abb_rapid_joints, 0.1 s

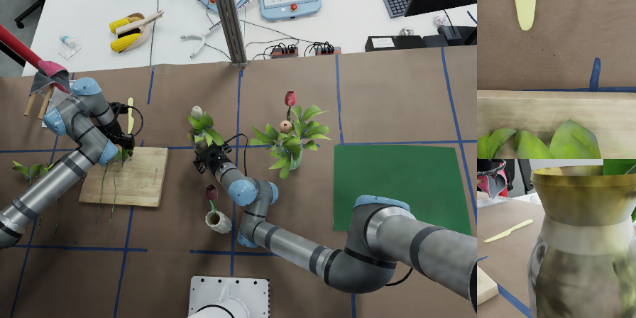R joints 22 -33 40 -3 68 31, 581 107 57, 69 57 -45, 63 -77 0, 70. L joints -57 -123 -73 -78 -139 -24, 559 423 70, -38 1 -93, -3 -100 0, 56. Camera 166 -193 1093, 33 15 -93, 3 -99 -15
T_ROB_R: MoveAbsJ [22.2,-33.1,40.2,-2.6,67.9,30.5], vmax, fine, tool0;
T_ROB_R: g_MoveTo 70.0;
T_ROB_L: MoveAbsJ [-57.3,-123.0,-73.4,-78.4,-139.2,-24.0], vmax, fine, tool0;
T_ROB_L: g_MoveTo 55.8;

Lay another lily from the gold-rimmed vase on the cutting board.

T_ROB_R: g_MoveTo 29.3;
T_ROB_L: MoveAbsJ [-56.1,-123.3,-70.0,-82.4,-139.0,-25.5], vmax, fine, tool0;
T_ROB_L: g_MoveTo 15.5;
